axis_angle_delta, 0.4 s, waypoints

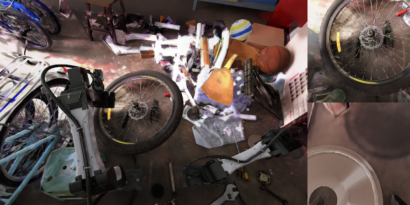R 168 -692 23, 28 -57 -77, -91 -41 -3, 71. L 292 249 508, 57 -8 -82, -14 -99 0, 89. Camera -113 42 1089, 54 -2 -84, -5 -100 -1

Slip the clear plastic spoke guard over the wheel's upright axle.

right position: -0.2 0.4 -1.4; rotation: 0.94 -0.06 0.33 0.8; gripper: 6.1
left position: -0.1 0.0 0.0; rotation: 0.49 -0.86 -0.11 0.2; gripper: 9.0
